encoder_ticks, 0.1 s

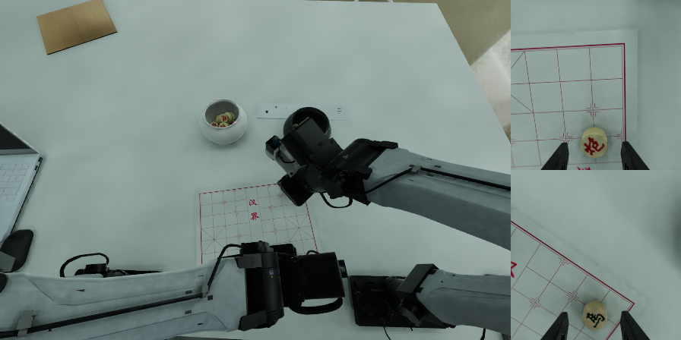R joints 43 91 51 -31 0 -1, 243 -84 52, 23 23 -95, 69 -73 -1, 45. L joints -84 104 66 -36 0 0, 41 -68 42, 3 -27 -96, -99 -10 0, 45. Camera 58 -3 561, 40 1 -92, 2 -100 -1
2536,3083,2632,1690,2045,2038,45,1097,3234,2794,1643,2046,2048,45

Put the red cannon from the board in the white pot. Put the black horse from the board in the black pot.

2532,3087,2616,1687,2047,2039,46,1097,3234,2794,1643,2046,2048,46
